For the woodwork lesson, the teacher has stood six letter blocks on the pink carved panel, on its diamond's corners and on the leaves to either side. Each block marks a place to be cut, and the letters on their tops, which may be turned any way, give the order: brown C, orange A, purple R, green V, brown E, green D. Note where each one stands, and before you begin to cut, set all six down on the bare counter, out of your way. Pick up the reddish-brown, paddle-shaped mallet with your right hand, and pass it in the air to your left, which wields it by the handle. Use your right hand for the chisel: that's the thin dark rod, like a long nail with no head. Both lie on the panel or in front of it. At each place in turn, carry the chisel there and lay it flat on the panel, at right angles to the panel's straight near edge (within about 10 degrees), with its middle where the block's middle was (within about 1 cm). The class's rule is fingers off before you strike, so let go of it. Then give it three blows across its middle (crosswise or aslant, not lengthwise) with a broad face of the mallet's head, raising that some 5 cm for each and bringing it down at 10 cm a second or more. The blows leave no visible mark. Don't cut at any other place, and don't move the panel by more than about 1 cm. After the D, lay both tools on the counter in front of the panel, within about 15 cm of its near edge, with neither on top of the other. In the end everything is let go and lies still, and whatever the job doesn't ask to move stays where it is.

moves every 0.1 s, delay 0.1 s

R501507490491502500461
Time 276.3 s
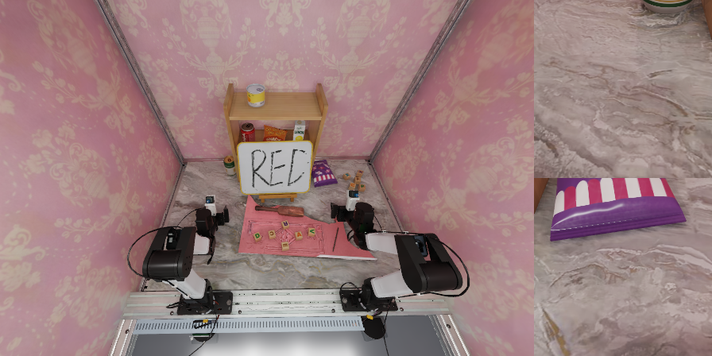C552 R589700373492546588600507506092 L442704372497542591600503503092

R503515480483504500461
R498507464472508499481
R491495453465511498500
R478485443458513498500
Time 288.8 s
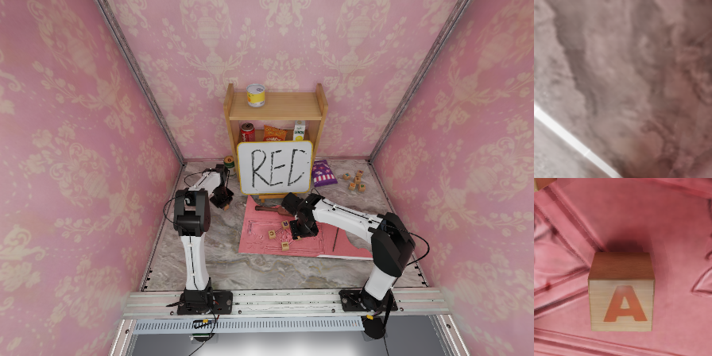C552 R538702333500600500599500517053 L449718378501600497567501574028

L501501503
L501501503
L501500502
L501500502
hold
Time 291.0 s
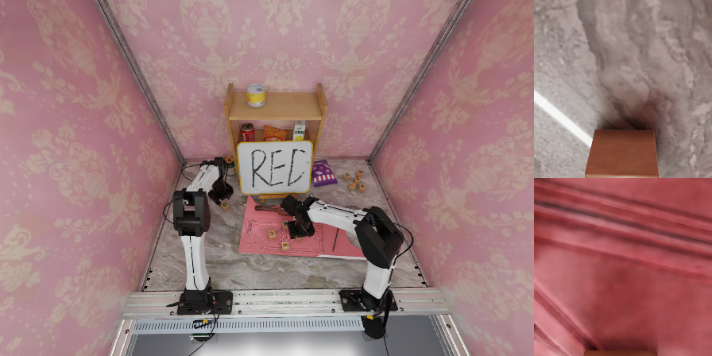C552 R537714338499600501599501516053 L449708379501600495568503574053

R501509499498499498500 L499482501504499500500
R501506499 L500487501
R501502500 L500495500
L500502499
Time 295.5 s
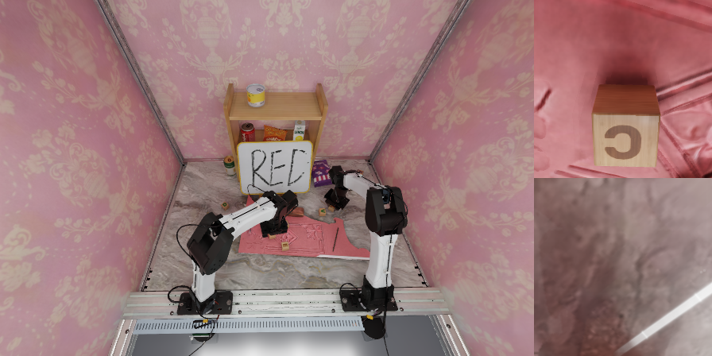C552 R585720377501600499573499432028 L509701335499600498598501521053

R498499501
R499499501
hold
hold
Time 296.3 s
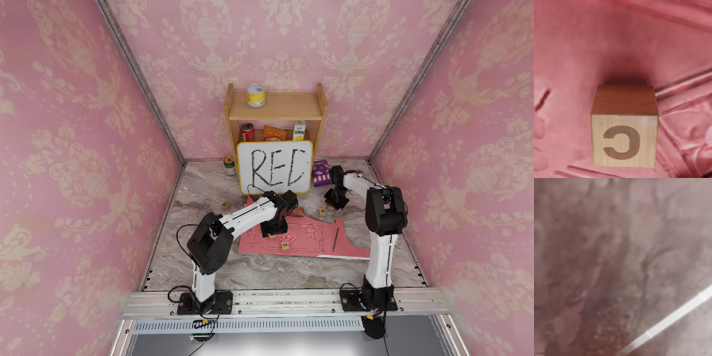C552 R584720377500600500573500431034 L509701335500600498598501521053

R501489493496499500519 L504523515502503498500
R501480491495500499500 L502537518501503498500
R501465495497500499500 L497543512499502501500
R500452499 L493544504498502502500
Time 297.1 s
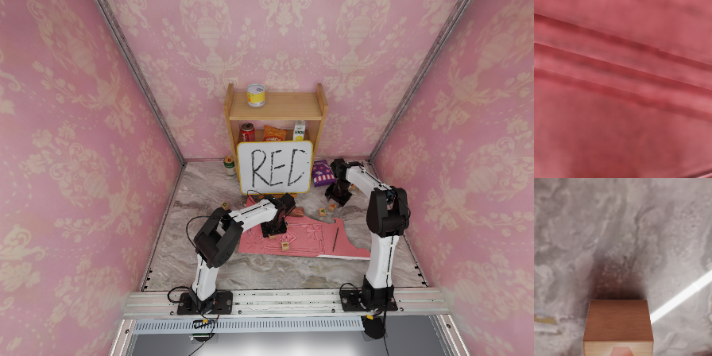C552 R584707377500600498573498431053 L510714340501600500598499521053

R500486501 L494509497498502502500
R500487502 L494509497498501502500
R500487502 L494509496498501503500
R500487503 L493509496497501503500
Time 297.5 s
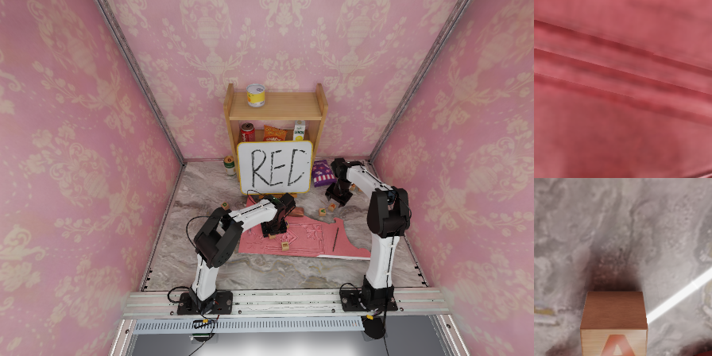C552 R584707376500600497573498431053 L510714341502600500598498521053

R500488503 L494508496498501503500
R500490502 L495505497
R500494501 L497502498
hold
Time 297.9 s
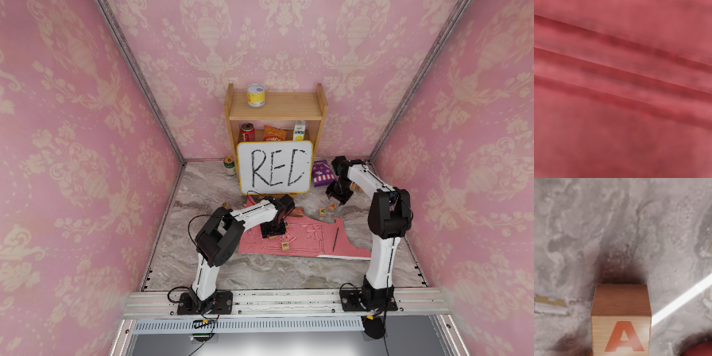C552 R584704377500600499573500431053 L508716340500600498598501520053

hold
R501502500
hold
hold
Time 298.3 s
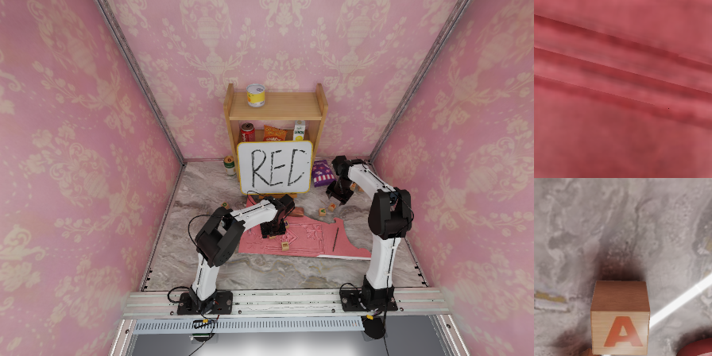C552 R584704377500600499573500432053 L508716340500600498598501520053

hold
hold
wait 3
L499500499499500500460
L500500499499500500460
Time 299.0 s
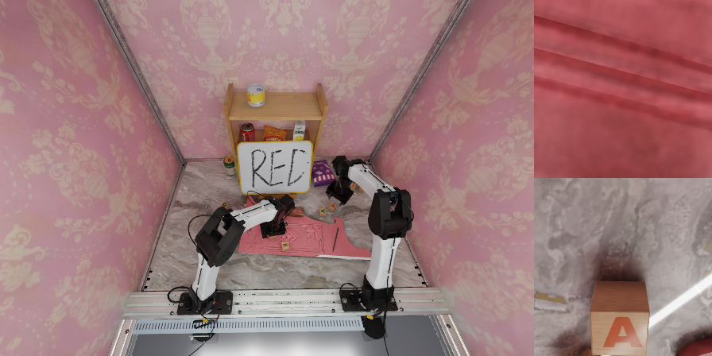C552 R584704377500600499573499432053 L508716340499600498598501520034

L498500498499500500478
L497499496498500501484
R491501498501495500500 L495488495497501502484
R483500496502489501500 L492477494497502502484
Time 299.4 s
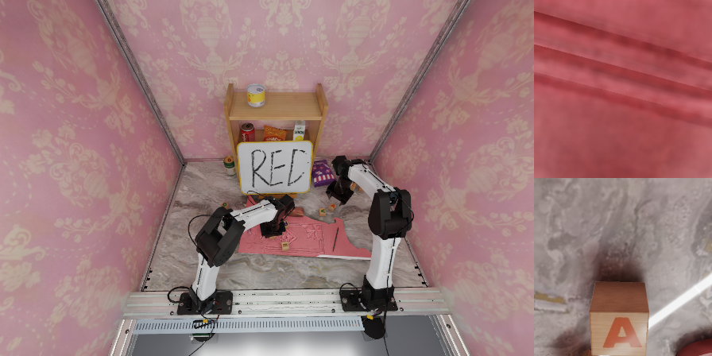C552 R584704377500600500573500432053 L507716339498600497598502520028

R461499485502477501500 L486463500498505501490
R444495475503467501500 L485451509501507498490
R431490468504461501500 L468455521504510495490
R427488467505458502500 L454464529506513493490
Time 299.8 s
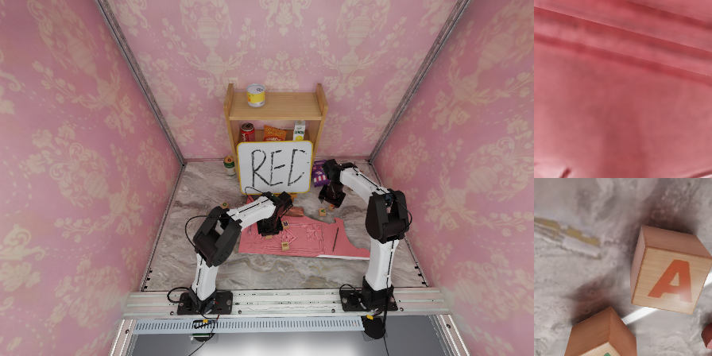C552 R568704370500600500590500456053 L502708340496600494599505515028

R429490467505459502500 L437479530505514495490
R431493466504459501500 L429492529503514497490
R431495466503460501500 L434501529505513497490
R431495467504461501500 L441505533507512496490
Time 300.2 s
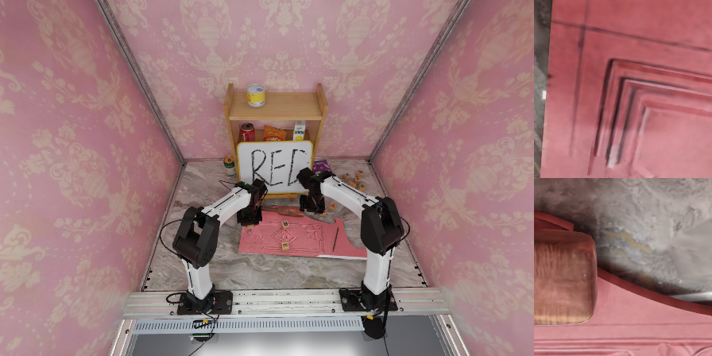C552 R544701358498600504600502501053 L477706349498600494599503510028

R439497473504468502500 L457517529509510496490
R446500481504475502500 L470527527510507496490
R466505490502486501500 L484530517507505498490
R482510497500494500500 L494528512505503498490
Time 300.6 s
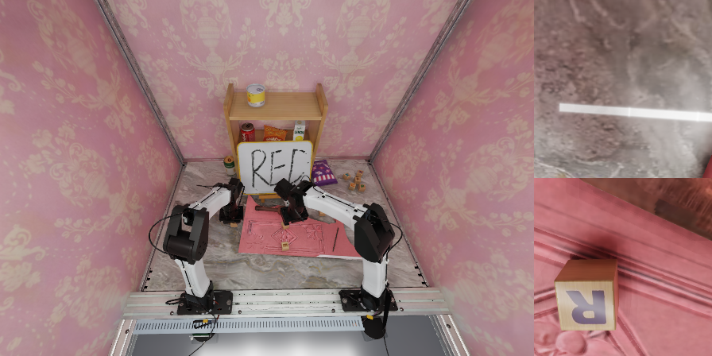C552 R526699348494600506595504532053 L463714352499600495600501506028

R494511501 L500517510504502498490
R498509502 L501508507503501498490
R498507503 L502501508503500498490
R498507503 L502500508503500498490
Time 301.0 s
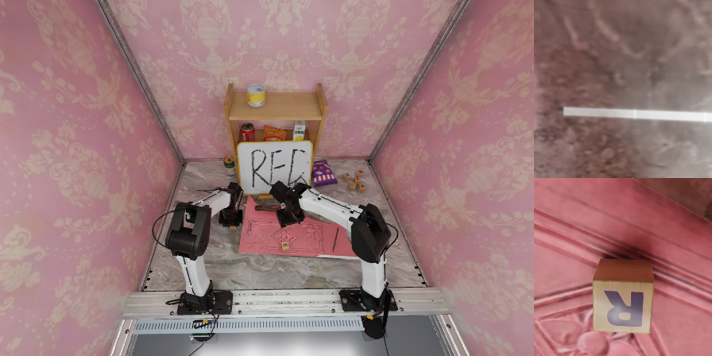C552 R525700347495600506594503533053 L462719352499600495600502504028

R498507503 L502500508503500498490
R498507503 L502500508503500498490
R498506502 L502500508503500498490
R498503502 L502500508503500498490
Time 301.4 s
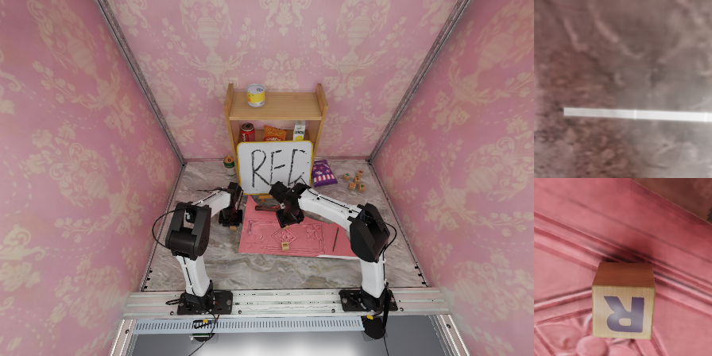C552 R524702347495600505594503533053 L462719352499600495600501504028

R498500501 L502500507503499499490
L502500506
L502499504
L502499503
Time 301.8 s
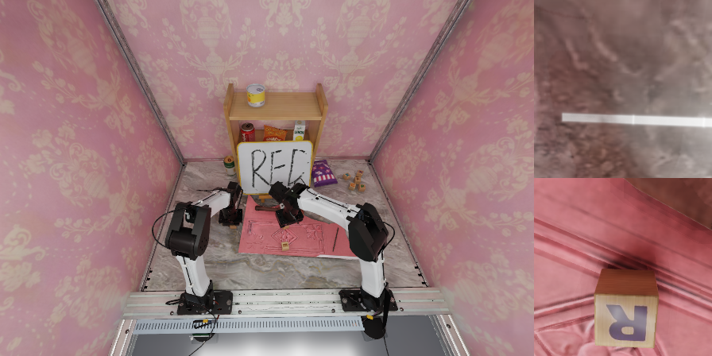C552 R524702348495600506594503533053 L462719354499600497600501504028

L501499502
hold
hold
R499505503499501500500 L501499499499500500526
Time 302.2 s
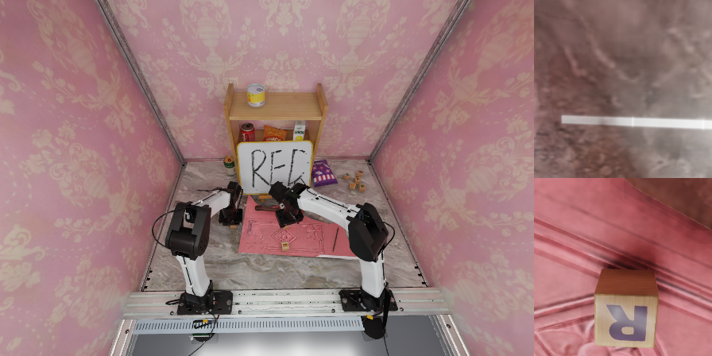C552 R524702348495600506594503533053 L462719354500600497600501504028

R497509506498501499500 L500499496498500500526
R496523511497502498500 L499489493497500500519
R496533512495502497500 L498479490496500501500
R500537507494502496500 L498464491497500501500
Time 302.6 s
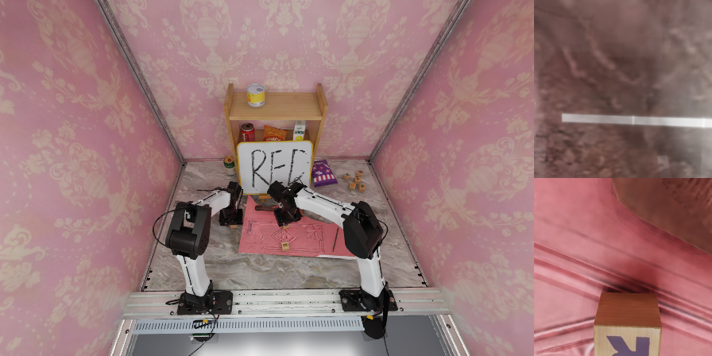C552 R523707351497600504595502532053 L462719354499600496600501504053

R502535502494501496500 L499451493
R501520500497500498500 L500452498501500499500
R499507499 L501458501503500499500
L500474496
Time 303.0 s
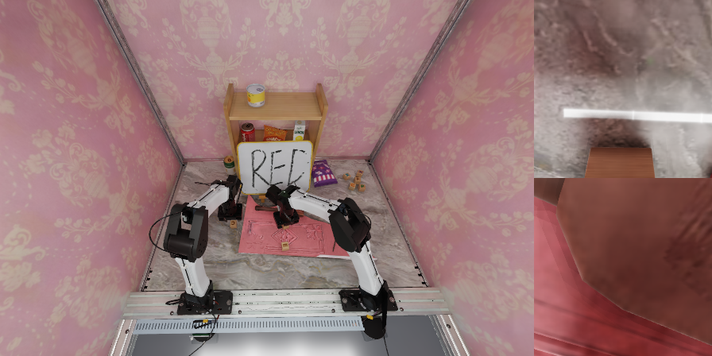C552 R523716352501600499595499531053 L463707356500600498600500504053

L499485492
L498489492
L499489494
L499489495
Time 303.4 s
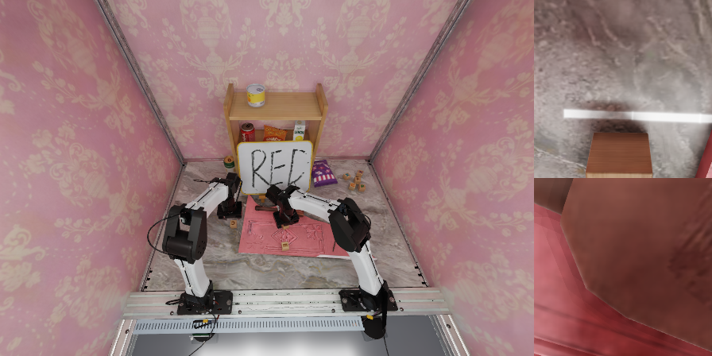C552 R523716352501600500595500531053 L463707356499600497600501504053

L499489495
L499489496
L500492498
L500496499
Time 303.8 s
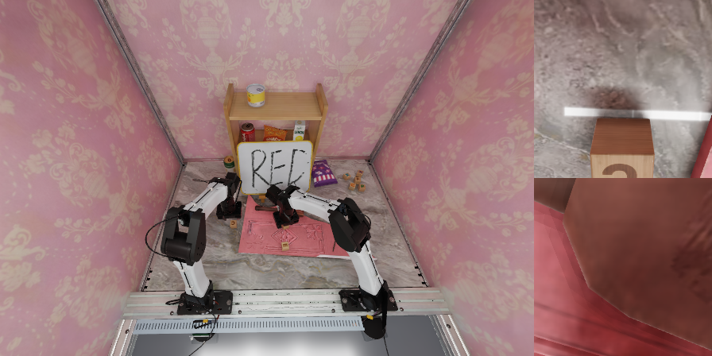C552 R523716352500600499595500531053 L462704355499600497600501504053

hold
hold
hold
hold
R501500499500500500460
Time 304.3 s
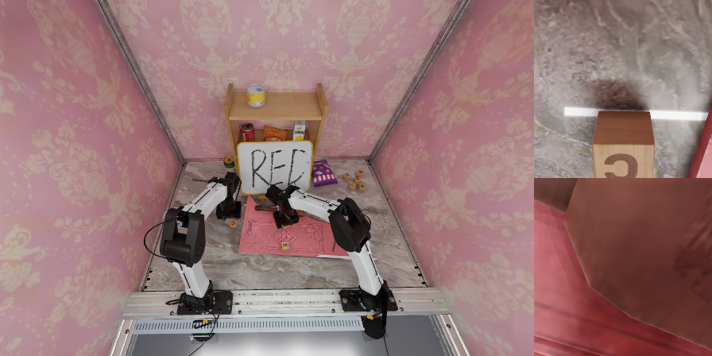C552 R523716352500600499595500531053 L462704354499600497600501504053

R501500499500500499460
R503499498499500499478
R504499497498500498484
R507488495497500497484
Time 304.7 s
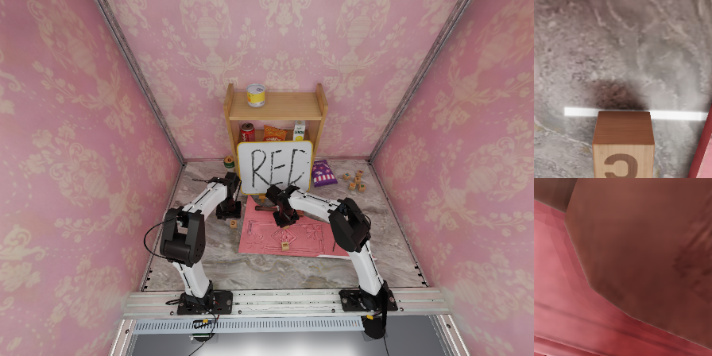C552 R523716352500600499595500531028 L462704354499600497600501504053

R508477494497500497484
R513463500499500499490 L507497496500497500500
R516452507502500501490 L513494491500494500500
R536457517503503503490 L532491481500492500500
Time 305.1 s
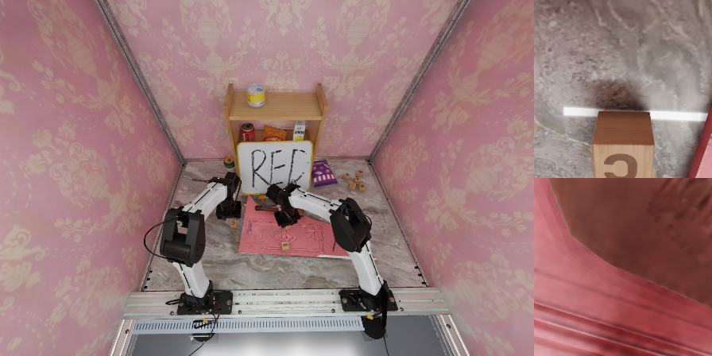C552 R525712351503600496595498531028 L463704354499600497600501505053

R552467524505505504490 L548488471500491500500
R570483523503508502490 L561489462500492500500
R577496520501508500490 L564494456499491500500
R575500520501507500490 L563498454498490501500
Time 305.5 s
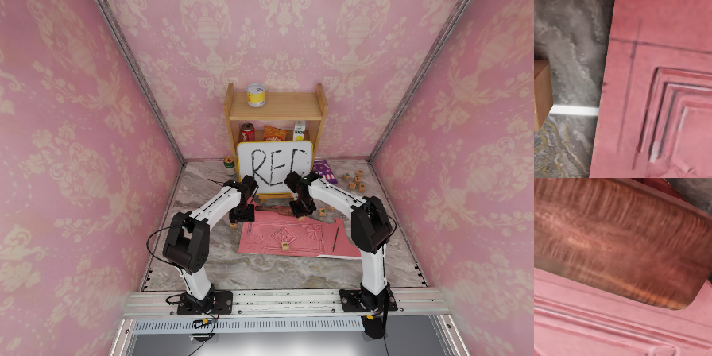C552 R547703358501600498598500521028 L484699345501600500600499507053

R573500520502506500490 L562500454497489502500
R573498521503506501490 L562499456498490502500
R573496522503506501490 L564499460498490502500
R572499524504506501490 L559507463497492502500
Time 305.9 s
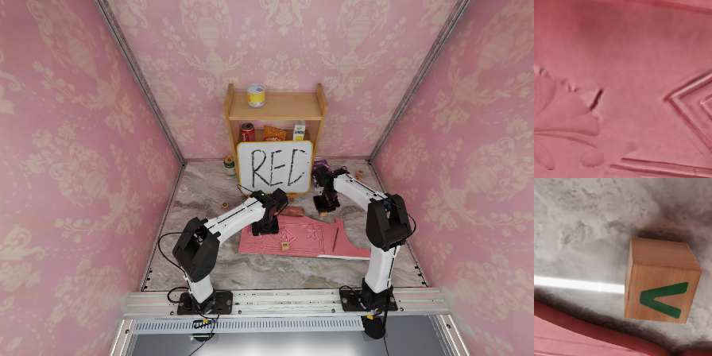C552 R573705365501600497600500509028 L507697332502600501600498509053

R570502525505506501490 L554513465497494503500
R557515524505505500490 L534515475497496504500
R545529523505504500490 L519514483498498504500
R527541515502502500490 L504511492498498504500
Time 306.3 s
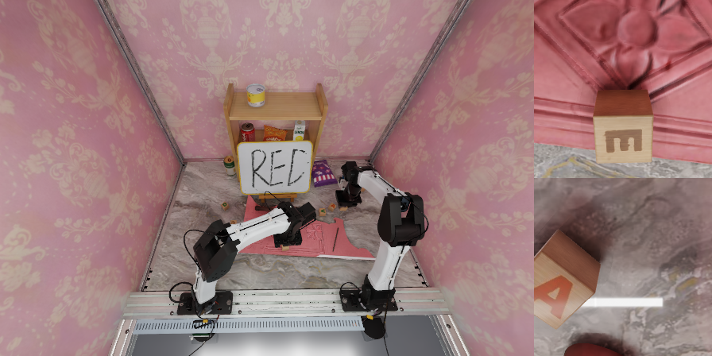C552 R594706371500600501600500498028 L523699323502600500600498510053

R515548506499500500490 L498509498499498503500
R506537500497500500490 L497508499499499503500
R503523499498500500490 L497509499499499503500
R501512501 L497508499499499503500
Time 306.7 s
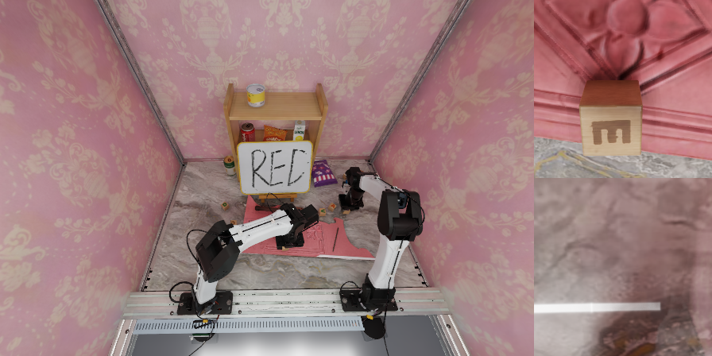C552 R599717372500600500600500497028 L524699322502600499599498511053

R501509501 L497508499499499503500
R501508500 L497508499499500503500
R501508499 L497506499499500503500
R501508499 L497504499
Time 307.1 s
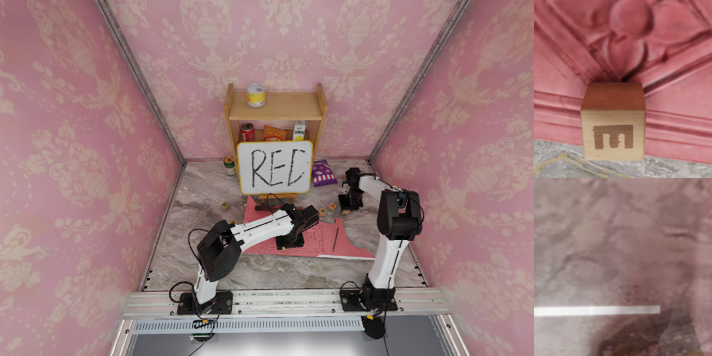C552 R599717372500600501600500497028 L523701322500600498599500511053

R501508499 L498502500
R501507498 L498500500
R501506498 L498500500
R500503499
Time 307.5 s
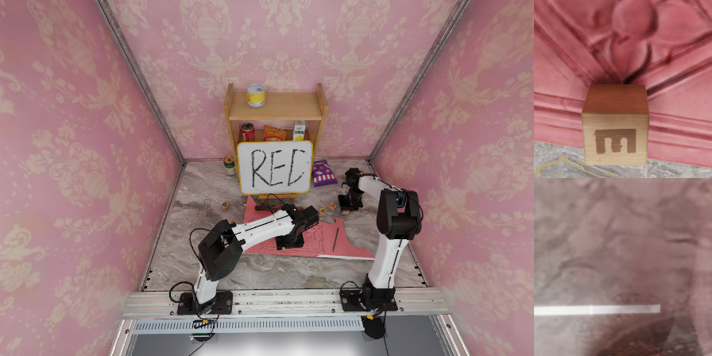C552 R599719372500600499600500497028 L523701322500600498599500511053

hold
hold
hold
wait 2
R500499498499500500526 L503505505501501498500
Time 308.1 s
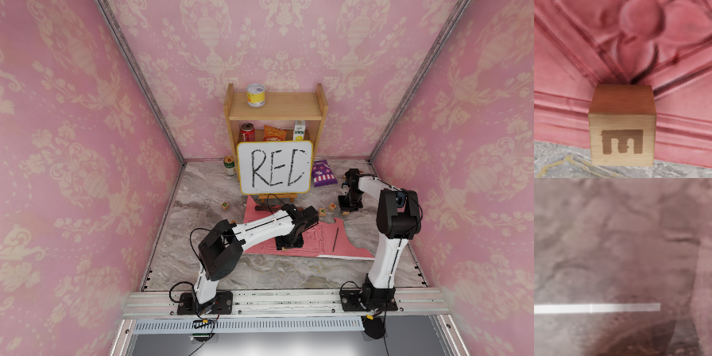C552 R599719372500600499600500497028 L523701322499600498599501511053

R500499497498500500526 L506510510502502497500
R500489494497500500519 L506523515502502496500
R499480490495500500500 L504536518502502497500
R499465493496500500500 L499541514
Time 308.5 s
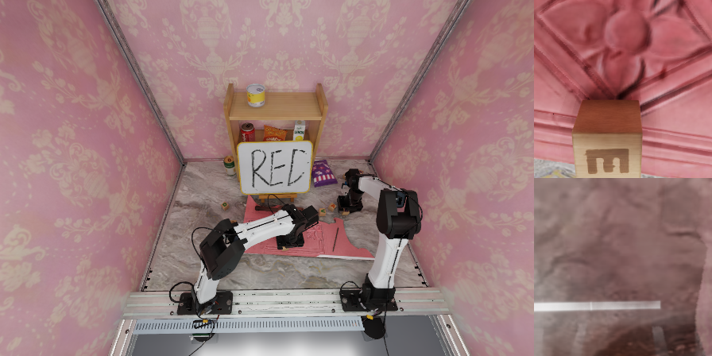C552 R599719371500600497600500497053 L524704324500600499599500511053

R500451498 L499538509500502500500
R500452503503500500500 L500524504
R500457505505500500500 L501513502500502499500
R500468502504500500500 L499506501
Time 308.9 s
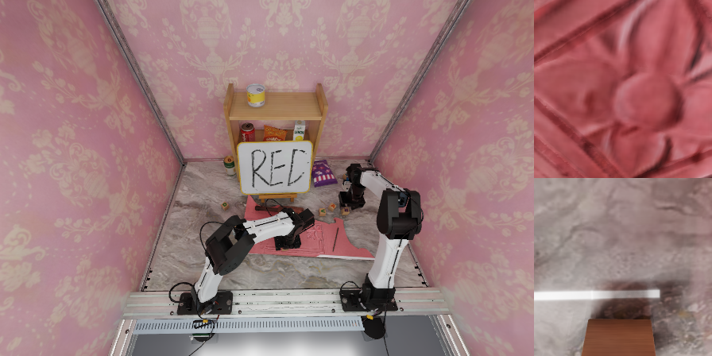C552 R599710372500600496600500497053 L522715326498600498599502511053

R500476502503500500500 L499504501
R500481500 L499504501
R500483500 L499504501
R500483501503500500500 L499504501
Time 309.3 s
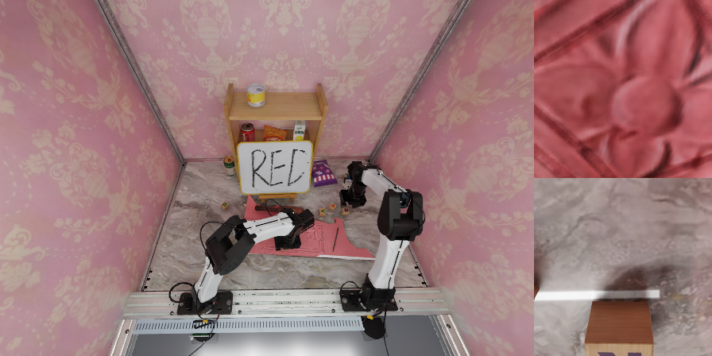C552 R599708372500600496600500497053 L522715326499600498599502511053

R500483502504500500500 L499503501
R500484502504500500500 L499502500
R500487502503500500500
R500494502
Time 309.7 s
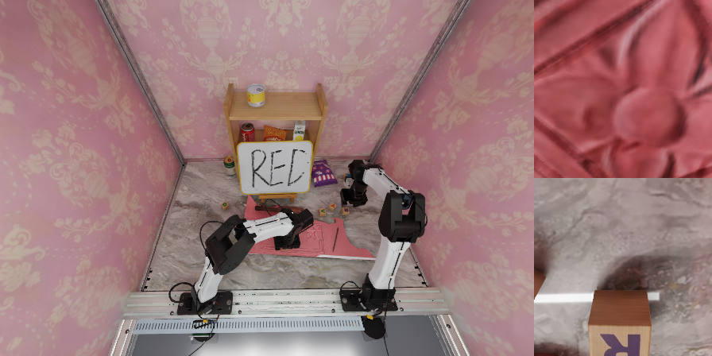C552 R599705372500600498600500497053 L522716326499600498599501510053

hold
R500503499
R500503499
R500503499
R500503499
R500503499
R500503499
R500503499
R500503499
R500503499
R500503499 L500499500500500500460
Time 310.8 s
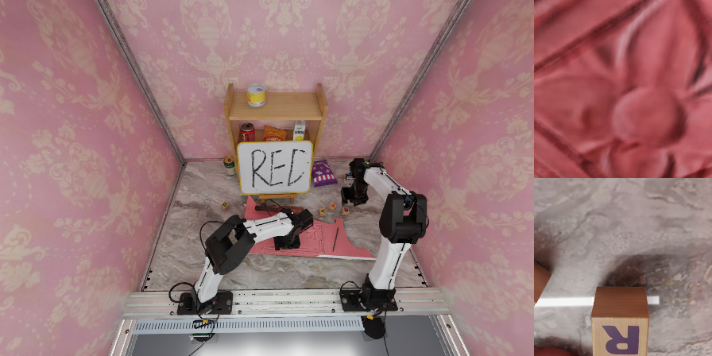C552 R599703372500600499600500497053 L522716326499600498599501510053

R500503499 L500500500500500500460
R495497498499496500500 L498499499500500501478
R490491496499493500500 L496499497499500502484
R470485499501481500500 L493488496499500503484
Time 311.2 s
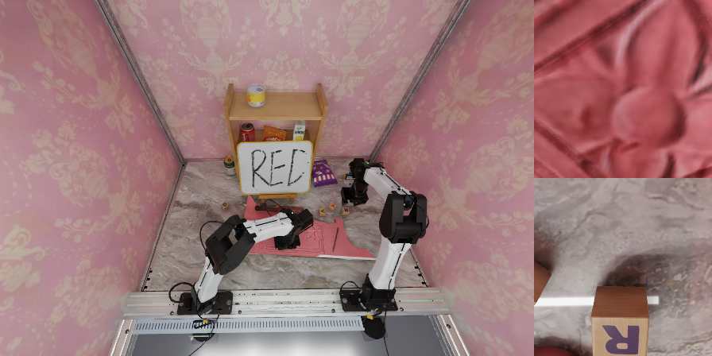C552 R599703372500600499600500498053 L522716326499600498599501510028

R451479503504469499500 L490477495498501503484
R430479506507457500500 L486462502499503502490
R420480507509450500500 L485449510501505498490
R420483505509449500513 L471452523503508495490
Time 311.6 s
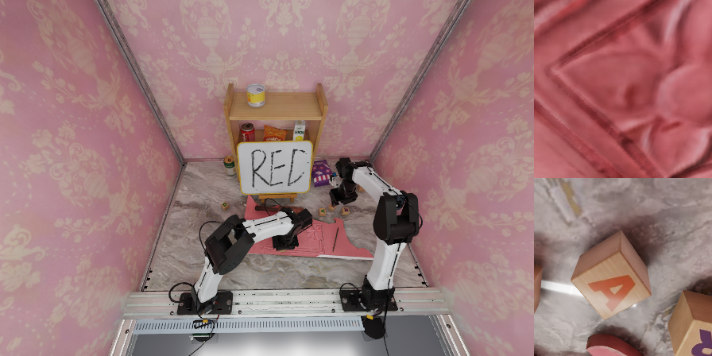C552 R580701371500600499593500536053 L518712326495600495599506509028

R421483507509448500513 L455463530504510494490
R421486508509448501506 L437479532503510497490
R421492507507448500500 L428492530502511500490
R422500503505449498500 L429496530502512500490
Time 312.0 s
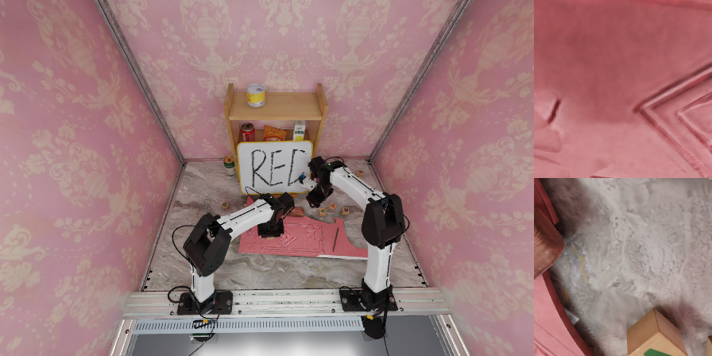C552 R556696372496600507567497574065 L502704335499600497600501506028

R422503501504450498500 L431496532503513499490
R431504501504460498500 L432494534504514498490
R441505502504469499500 L432494535504514498490
R464505501502482499500 L433495537506513498490
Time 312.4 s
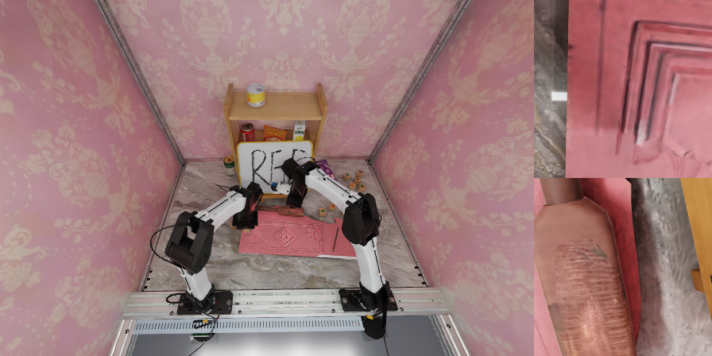C552 R528697372492599511521491597065 L474705345499600494600501502028

R481505501501491499500 L434496539507511499490
R493503500500497499500 L443508538507509499490
R496502501 L452519537508507500490
R497501502 L469532530506506501490
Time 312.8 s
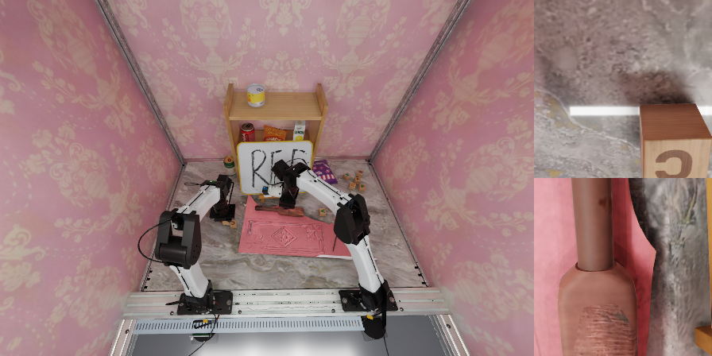C552 R524698372491599511514491599065 L454707353501600496600499500028

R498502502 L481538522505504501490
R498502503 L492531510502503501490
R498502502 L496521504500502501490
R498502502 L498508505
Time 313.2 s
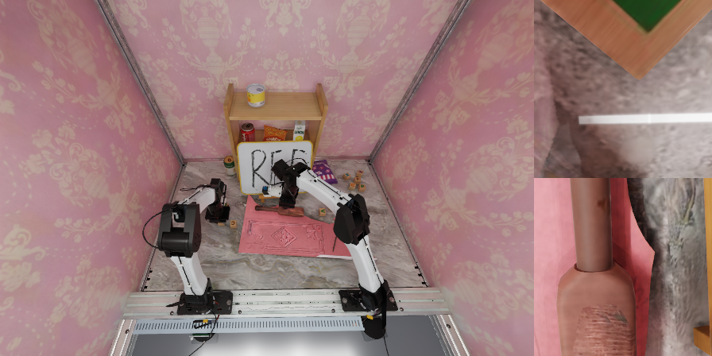C552 R523698373491599511514490599065 L448718356501600495600499498028

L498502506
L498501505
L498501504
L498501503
